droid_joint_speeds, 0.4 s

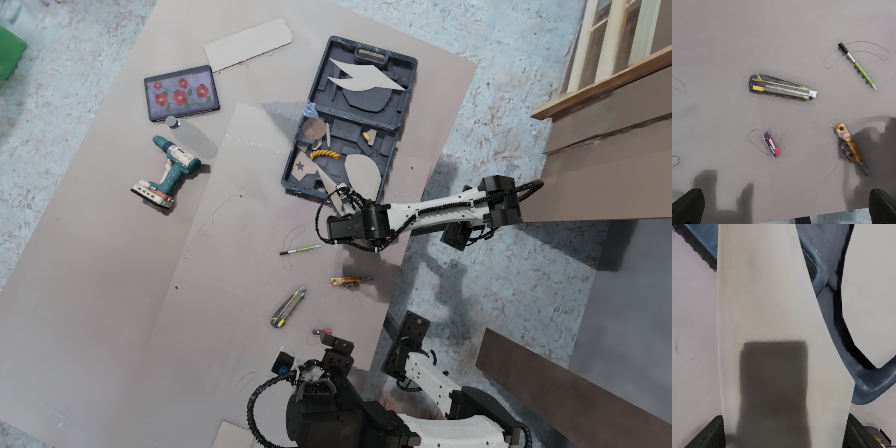R joints 34 107 84 -61 17 66, 331 -60 104, 24 -19 -95, -53 -85 3, 67. L joints 13 78 99 -83 6 12, 280 278 316, 47 0 -88, -1 -100 0, 94. Camera 337 56 938, 4 -8 -100, -90 -45 0

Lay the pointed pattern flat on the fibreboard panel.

[0.27, -0.08, -0.17, 0.14, -0.03, -0.21, 0.34, 0.00, 0.00, 0.00, 0.00, 0.00, 0.00, 0.00]
